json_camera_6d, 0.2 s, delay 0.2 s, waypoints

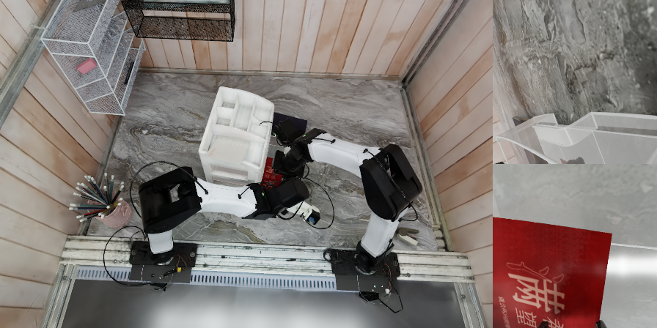R 112 33 1002, -26 39 88, 94 33 13, 28. L 155 81 941, 49 -17 85, -46 78 42, 0. Camera 934, 0 -47 -88
{"right": {"position": [0.112, 0.033, 1.002], "rotation": [0.236, -0.861, 0.451, 0.935, 0.327, 0.134], "gripper": 0.028}, "left": {"position": [0.155, 0.081, 0.941], "rotation": [0.741, 0.597, -0.307, -0.457, 0.784, 0.420], "gripper": 0.000}}

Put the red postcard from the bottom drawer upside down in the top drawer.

{"right": {"position": [0.097, 0.030, 1.006], "rotation": [0.235, -0.858, 0.456, 0.929, 0.336, 0.154], "gripper": 0.029}, "left": {"position": [0.154, 0.081, 0.941], "rotation": [0.736, 0.600, -0.313, -0.458, 0.783, 0.421], "gripper": 0.000}}
